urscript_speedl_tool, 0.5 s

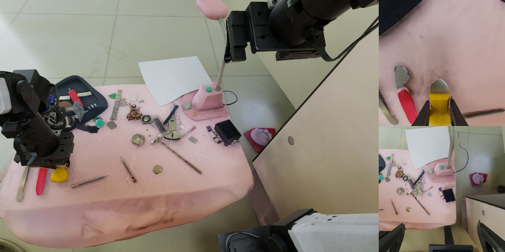R 133 214 305, -9 88 47, 98 -1 19, 92. L -265 506 223, 0 100 -1, 99 0 14, 23. Camera 531, 8 81 58, 100 -10 0

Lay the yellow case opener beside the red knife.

speedl(in_tool([0.000, 0.000, 0.000, 0.00, 0.00, 0.00]), a=5) # right
rq_move(0) # right
speedl(in_tool([0.000, 0.001, 0.000, 0.00, 0.01, 0.00]), a=5) # left
rq_move(255) # left
